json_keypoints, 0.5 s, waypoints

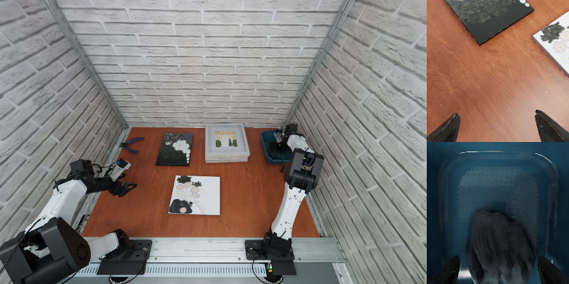R 514 -462 29, 37 0 -93, 1 -100 0, 86. L 264 343 124, 50 -38 -78, -60 -80 1, 82. Camera -45 -57 802, 63 -1 -78, 0 -100 1
{"right": {"points": [469.5, -462.6, 140.7, 514.0, -409.3, 29.5, 514.7, -515.3, 29.4]}, "left": {"points": [204.4, 388.7, 216.8, 233.8, 301.8, 124.2, 295.0, 383.4, 123.2]}}

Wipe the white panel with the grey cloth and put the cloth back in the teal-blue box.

{"right": {"points": [464.1, -460.7, 223.2, 509.1, -407.2, 112.0, 509.7, -513.8, 112.1]}, "left": {"points": [204.4, 388.7, 216.8, 233.7, 301.7, 124.1, 295.0, 383.5, 123.1]}}
